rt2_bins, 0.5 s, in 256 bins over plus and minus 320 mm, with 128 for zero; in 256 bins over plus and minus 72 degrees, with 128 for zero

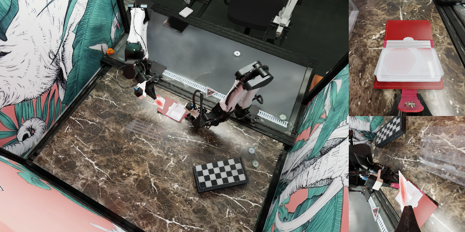R 202 -107 173, 25 74 -62, 51 -65 -57, 1. L 148 62 13, -3 -81 -58, -100 3 1, 21. Camera 687 270 1150, -40 -22 -89, -47 88 -1

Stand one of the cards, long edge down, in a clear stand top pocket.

0 153 127 142 80 90 165 255 128 128 128 128 128 128 215
